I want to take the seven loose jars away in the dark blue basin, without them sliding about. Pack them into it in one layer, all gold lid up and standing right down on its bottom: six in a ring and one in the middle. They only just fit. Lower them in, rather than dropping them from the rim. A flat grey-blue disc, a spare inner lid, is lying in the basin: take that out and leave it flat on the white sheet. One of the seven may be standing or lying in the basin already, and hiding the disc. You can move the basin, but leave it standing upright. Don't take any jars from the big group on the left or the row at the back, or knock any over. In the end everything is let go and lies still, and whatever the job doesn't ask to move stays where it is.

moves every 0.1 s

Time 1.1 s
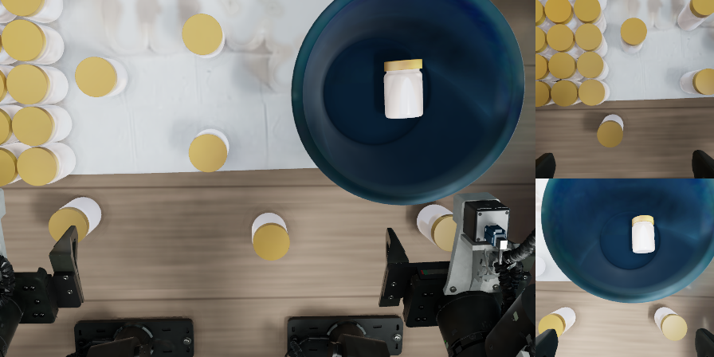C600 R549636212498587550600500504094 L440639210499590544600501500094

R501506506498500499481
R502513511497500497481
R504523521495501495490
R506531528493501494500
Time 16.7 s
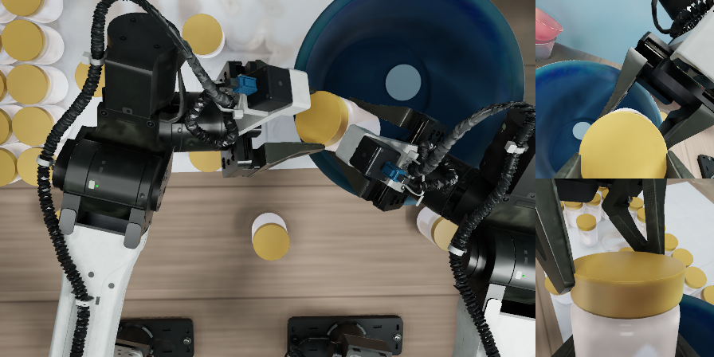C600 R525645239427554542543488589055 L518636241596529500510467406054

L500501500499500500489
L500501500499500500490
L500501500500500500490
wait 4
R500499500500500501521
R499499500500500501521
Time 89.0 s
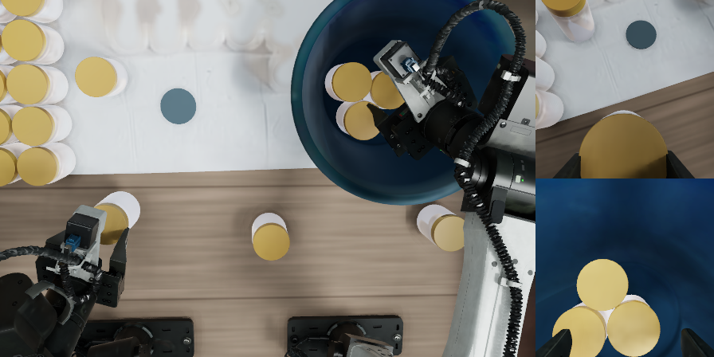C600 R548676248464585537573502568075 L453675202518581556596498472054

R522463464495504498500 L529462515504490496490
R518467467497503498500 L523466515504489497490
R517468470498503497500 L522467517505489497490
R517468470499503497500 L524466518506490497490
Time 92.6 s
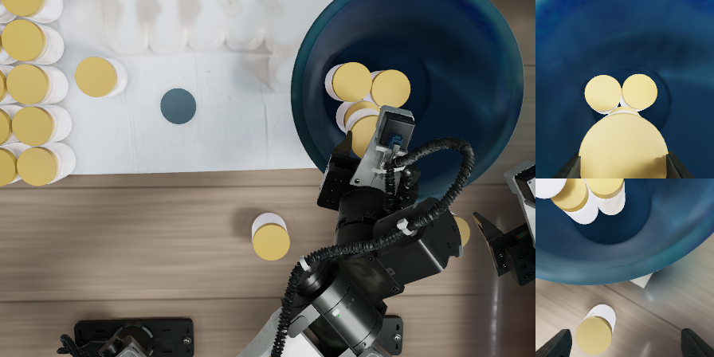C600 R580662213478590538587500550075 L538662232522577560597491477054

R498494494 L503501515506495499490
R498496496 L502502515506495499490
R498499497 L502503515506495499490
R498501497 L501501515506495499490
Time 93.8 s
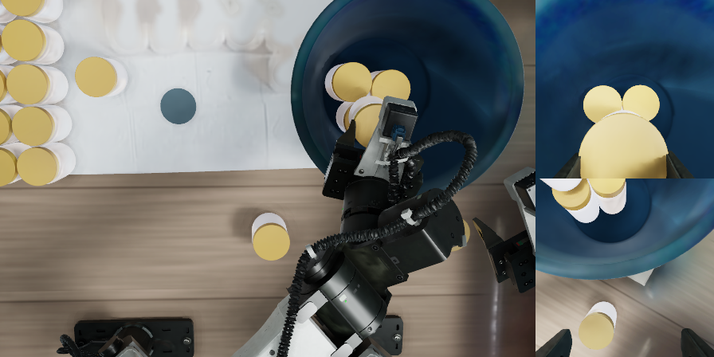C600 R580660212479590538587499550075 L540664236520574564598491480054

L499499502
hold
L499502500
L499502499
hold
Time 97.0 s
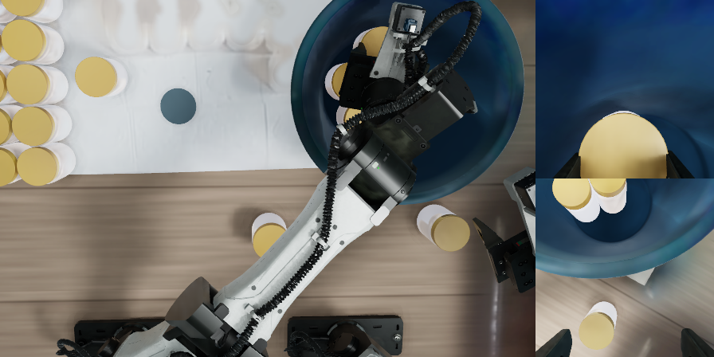C600 R580660212479590538587500550075 L546685261513580559599496484054

L501518493496502505490
L501520494495502505490
L501522494495502506490
L501519495495502505490
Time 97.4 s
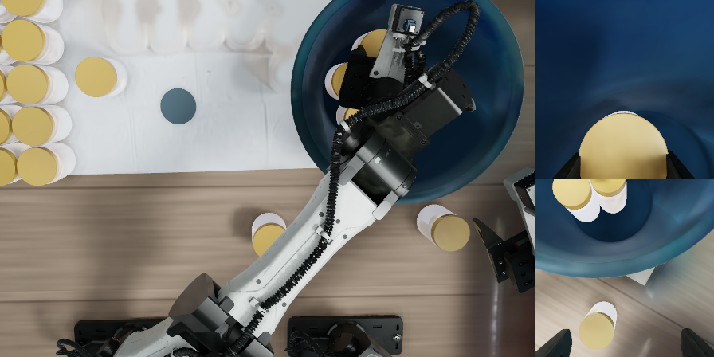C600 R580660212479590538587500550075 L546690260512582557599497484054

L500511496497501505490
L499504497498501504490
L499503497498501504490
L499503497498501503490
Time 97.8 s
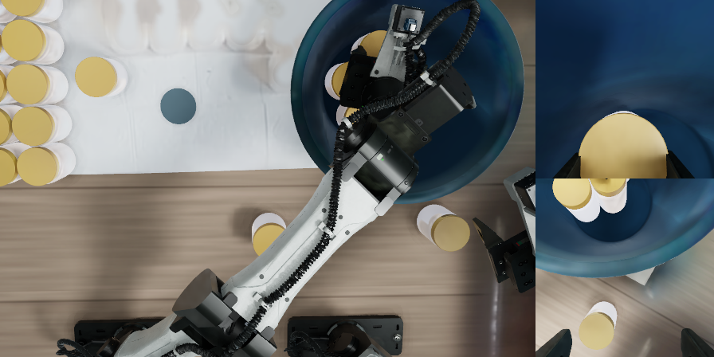C600 R580660212479590538587500550075 L547691260511582556599498483054

L499503496498501503490
L499503496499501503490
L499503497499501503490
L498503497499501503490
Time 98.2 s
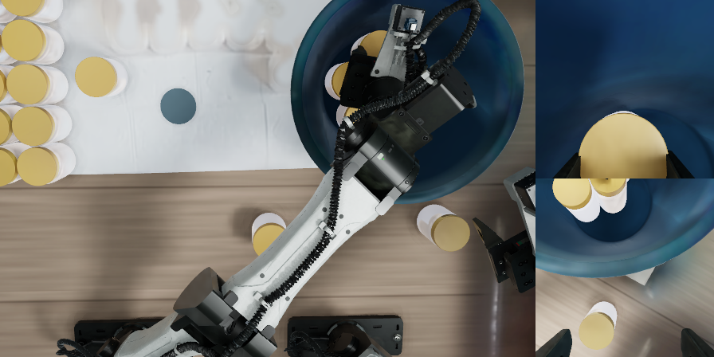C600 R580660212479590538587500550075 L547691260511583555599498483054

L498502497499501503490
L498502497
L498502498
L498502498
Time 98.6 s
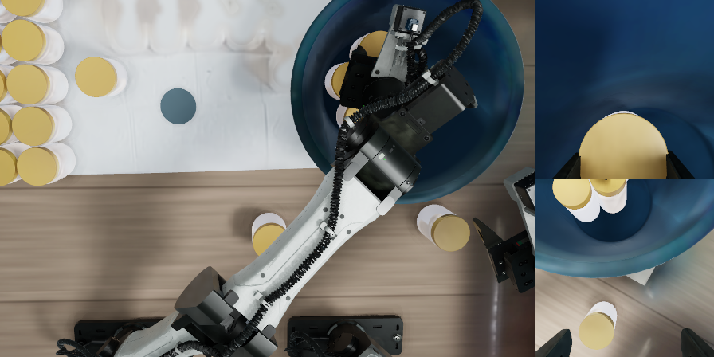C600 R580660212479590538587500550075 L547691260510583555598500483054

L498502499
L499502498
L498502499
L499502499
L498502499
L499502498
L499502499
L499502499
L499502499
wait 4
L500501499500500500514
L499501500500500500512
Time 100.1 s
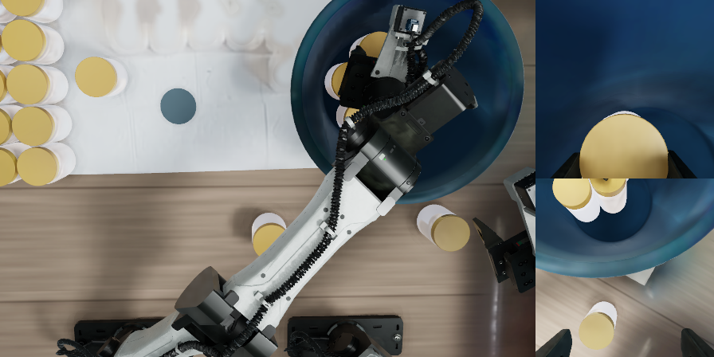C600 R580660212479590538587500550075 L546691260509583556599501483061

L500502499499500500509
L501502499
L502501498
L502501498
R498500500 L502494498500501498500
R496500500499499499500 L502486497
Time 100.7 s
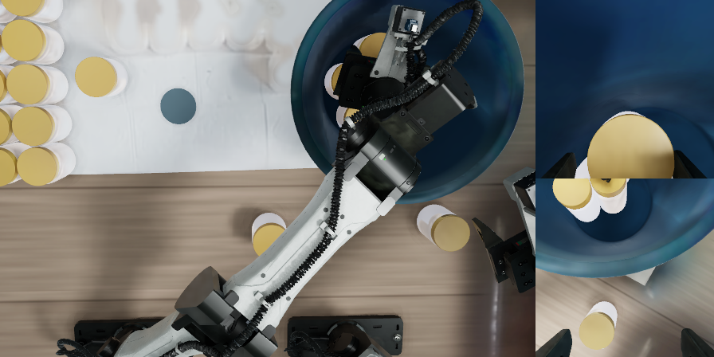C600 R580661212478590538587500550075 L546691260508583556599502483065

R494500499 L502472495503502498500
R494499497 L501458493505504498500
R493498496499499498500 L499444491507505498509
R493496496500499497500 L497431488508507498509
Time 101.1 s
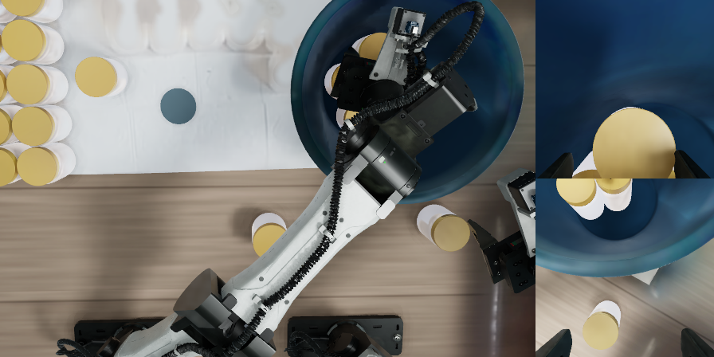C600 R579662211478591536586501551075 L545689258507583555598504481071

R493495496500499496500 L497426489510507498506
R491496495499499497500 L491424490510508498500
R491496495499499496500 L484427492508509499500
R490497494499500497500 L478431493507509500500
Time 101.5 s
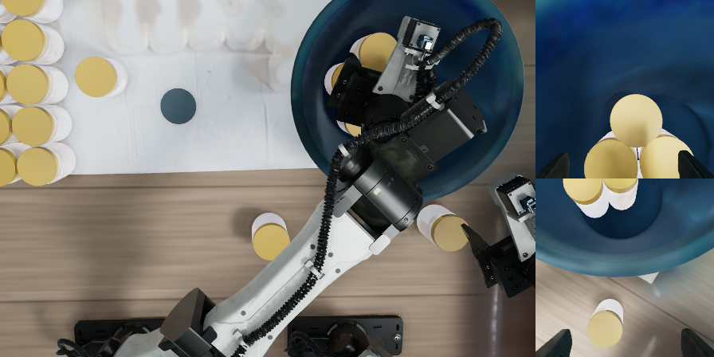C600 R576661210479591535585499552075 L542675255510581557596507474074

R488497492498500497500 L471437492506510499500
R488497491498500496500 L465441494505511497500
R487497492498499496500 L463445494505511496500
R485498489497499496500 L463450496506512494500
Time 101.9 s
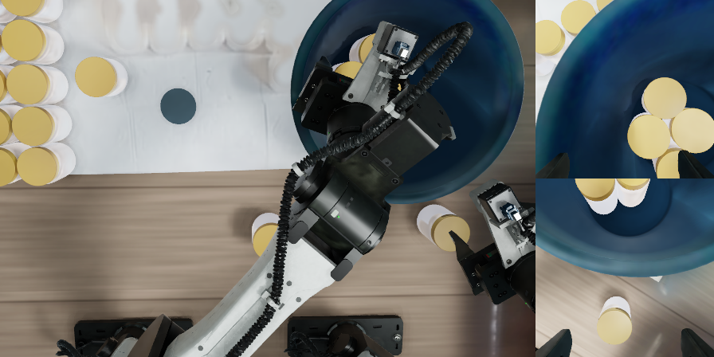C600 R572661207481592533584498554075 L530665253511583555594510466074

R483498488497499495500 L464457495505513494500
R483498487497499495500 L468462497506513493500
R481498485496499495500 L469463501507513491500
R480498484496499495500 L469465502508514491500
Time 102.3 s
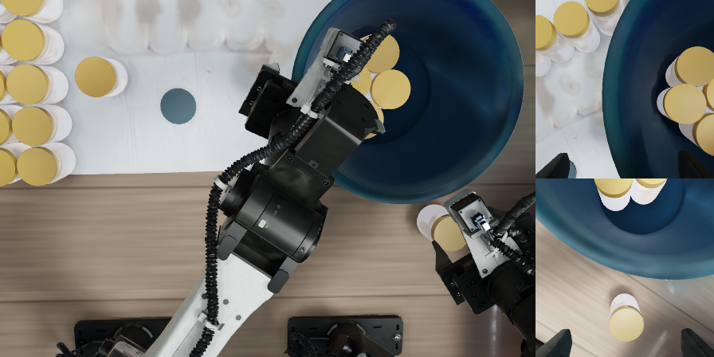C600 R566661204484594531582495557075 L515663250514586550590510458074

R479500484495500495500 L471466502509514490500
R477501482494500495500 L471468503509514490500
R477501481494500495500 L472471503510515491500
R478501481493500495500 L474472503510515491500
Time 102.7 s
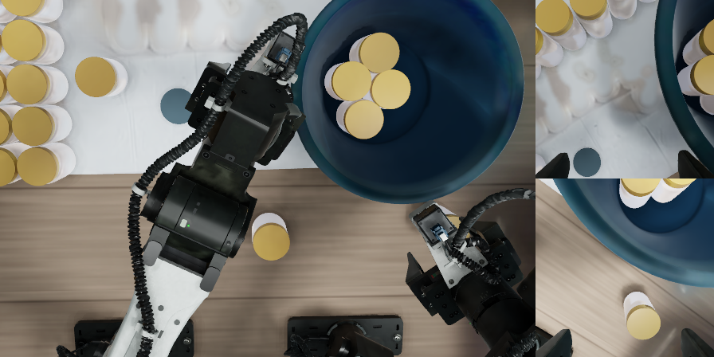C600 R558661200487595527580493560075 L501664249520587546587506451074

R477502481493500494500 L472475503510515492500
R476504482493499494500 L472477504510515492500
R476505482493500494500 L473478503511515492500
R476506483492500494500 L473479503511515492500
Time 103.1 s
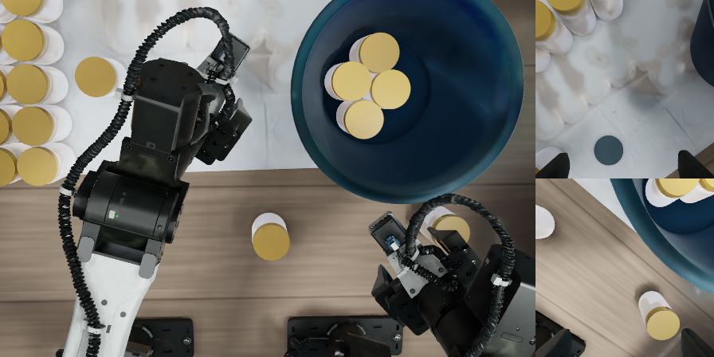C600 R549662197490597522576493565075 L487667249525588541582503444074

R476507485492500493500 L473480503511515493500
R476508486492500493500 L474480504512515493500
R476510487492501493500 L472482503511515494500
R475511488493501493500 L471484502511515494500
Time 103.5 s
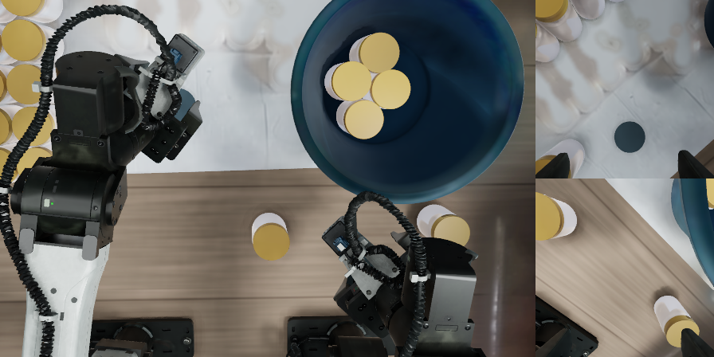C600 R539665194494599514571494570075 L474670249530587539578501437074

R476511490493501493500 L472484501511515495500
R475512492493500492500 L472490499509516495500
R475513495492500492500 L472494497507516496500
R475516496491500491500 L473498497505515496500
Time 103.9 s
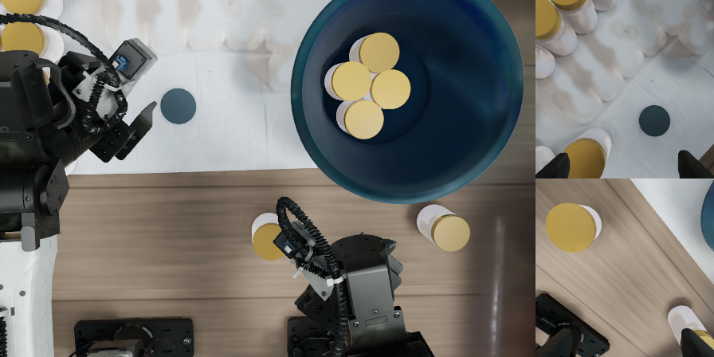C600 R528668191497600508566496575075 L461670249535585539572503430074

R474519497491500491500 L473505498504515496500
R472520497492500491500 L472508500503515496500
R473519498493499491500 L473505501504514496500
R476519501494500492500 L478501504506513496500
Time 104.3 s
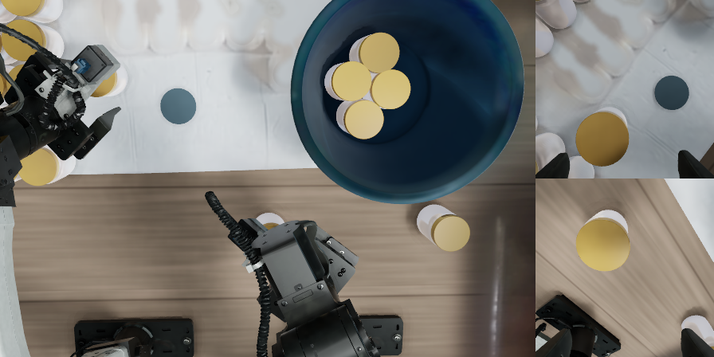C600 R517674189503600498561500579075 L449678248538587532565500424074

R480518504497500493500 L485498504507512496500
R484515505499501495500 L491496505507511496500
R486512505500500495500 L494495506507509496500
R491510505500501496500 L496492507507507496500
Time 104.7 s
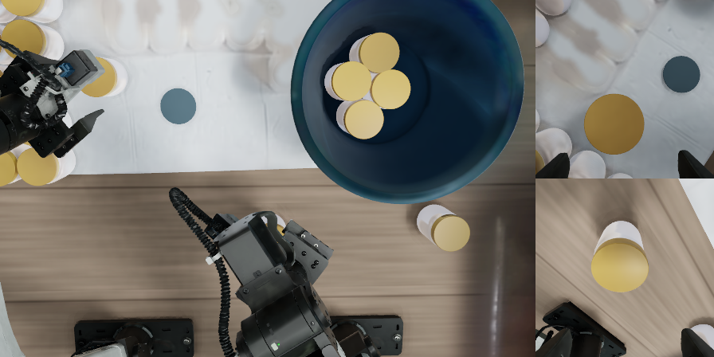C600 R511678189506600494559501581075 L443683248540587529559500419074

R493510505499500496500 L498491507506505496500
R495510505500500496500 L500491507506504495500
R495510504500500496500 L501491507506504495500
R495511503500500496500 L501493507506503495500
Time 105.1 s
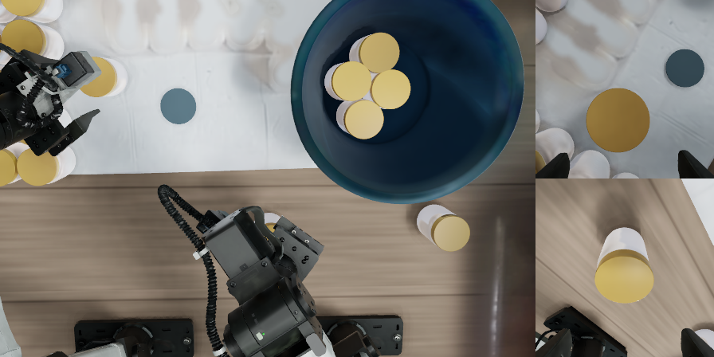C600 R509680190507600493559501581075 L442684248541587528557500418074

R496511503499500496500 L501493507506503495500
R497511503499500496500 L501493507506502496500
R498508503500500496500 L501492508506502496500
R499506502500500497500 L502491508506502496500
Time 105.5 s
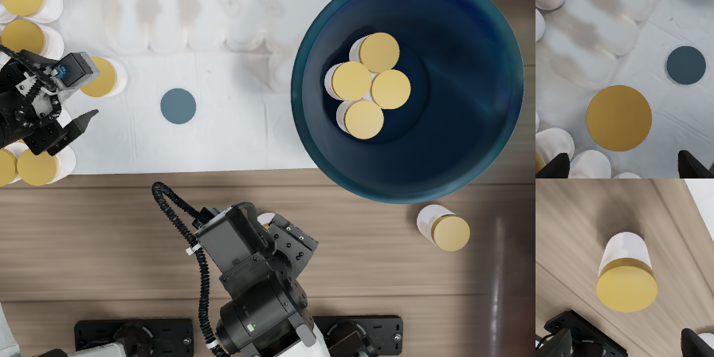C600 R508682190508599493559501581075 L441685248541587528556500417074

R500505502500500497500 L503491508506502495500
R501505502500500497500 L503490508506501495500
R501504501500500497500 L503489508506501495500
R502504501500500497500 L503488508506501496500
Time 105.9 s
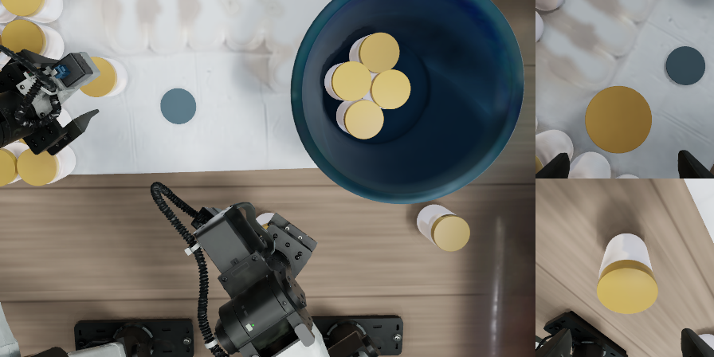C600 R508683190508599493558501581075 L442685248543586528555499417074

R502504501500500497500 L502489507505501497500
R502503501 L501490507505501498500
L500492506504500499500
L500495504
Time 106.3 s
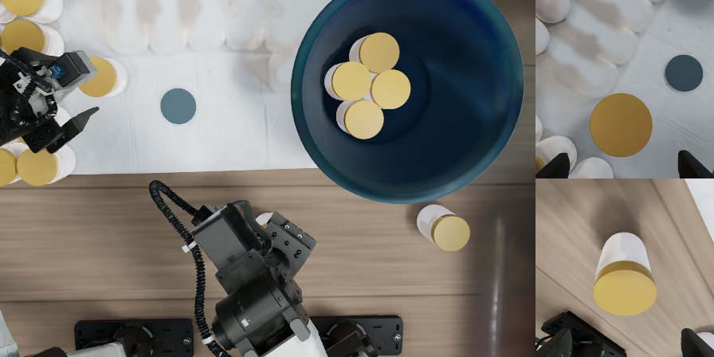C600 R508684190510599493559500581075 L442684249546584530555500416074

L500497502
L499498501
L500498501
L500498500
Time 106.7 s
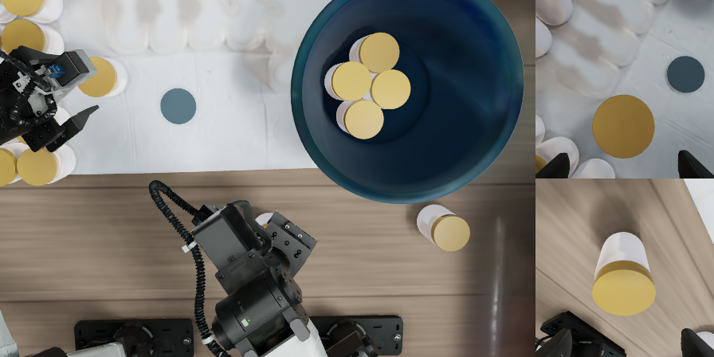C600 R508684190511599493559500581075 L442684250546584530555501416074

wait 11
R499506500
R499512499
R499517500
R498517501
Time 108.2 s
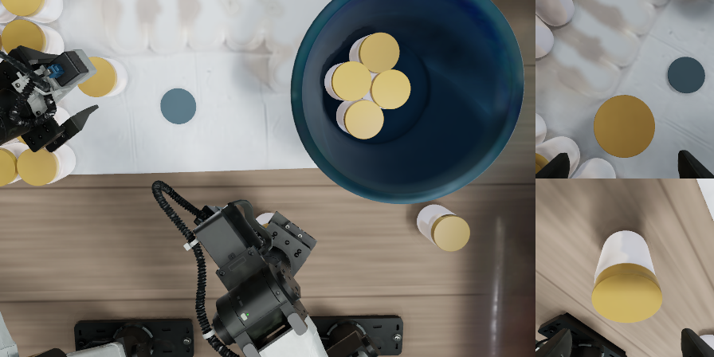C600 R509687189512599491558500581075 L442683250545584531555501416074

R496515503
R496512504
R496508504
R497507504
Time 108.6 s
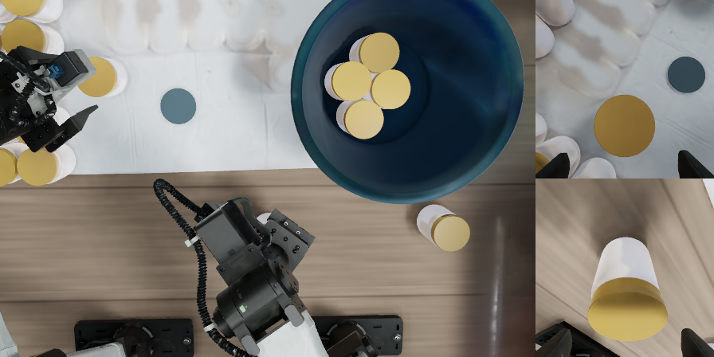C600 R508691189511599492558500581075 L442683250545584531555501416074

R498508503
R498510502
R498510502
R498507503
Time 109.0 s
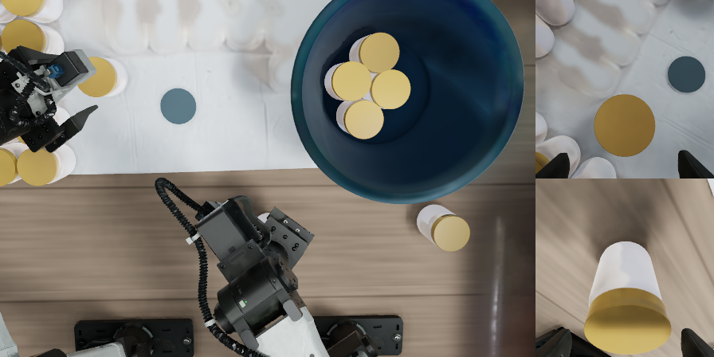C600 R509693189511599492558500581075 L442683250545584531555501416074

R498504503
R498502503
R498501502
R499501501
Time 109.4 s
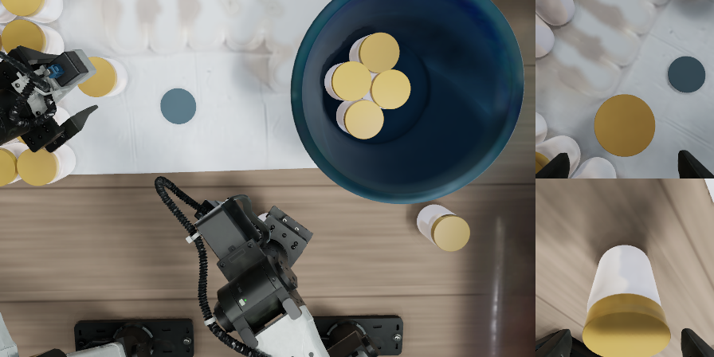C600 R508694190511599493558500581075 L442683250545584531555501416074

hold
hold
hold
hold
R500500500500501500468
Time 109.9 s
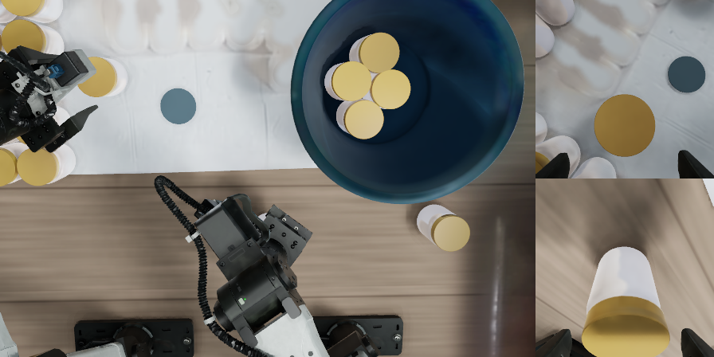C600 R508694190511599493558500581068 L442683250545584531555501416074

R500500500500501500468
R500500500500500500483
R500500500500500500490
R500500500500500500490
R500500500500500500490
R501491501
R502482501
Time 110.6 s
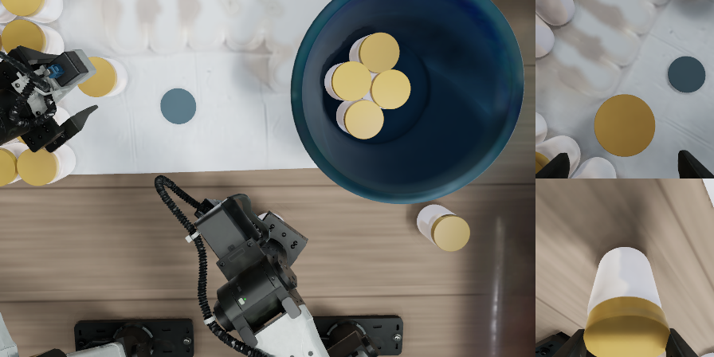C600 R508694190511599493559500581054 L442683250545584531555501416074

R504466503503501501490
R507450504507500502490
R512435506512500504490
R519425505515500505490
